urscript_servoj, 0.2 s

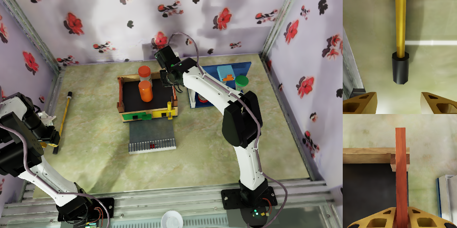R joints 34 120 111 -45 19 24, 476 -50 166, 62 3 -78, 6 -100 1, 7. L joints 30 107 77 -69 -5 32, 251 474 59, -18 0 -98, -1 -100 0, 37. Camera -117 -19 841, 52 -2 -85, -7 -100 -2
servoj([0.5980, 2.0957, 1.9290, -0.7908, 0.3311, 0.4222]) # right
rq_move(236) # right
servoj([0.5248, 1.8722, 1.3496, -1.2020, -0.0876, 0.5535]) # left
rq_move(153) # left

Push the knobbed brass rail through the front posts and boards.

servoj([0.5978, 2.0972, 1.9022, -0.7701, 0.3243, 0.4267]) # right
rq_move(255) # right
rq_move(150) # left
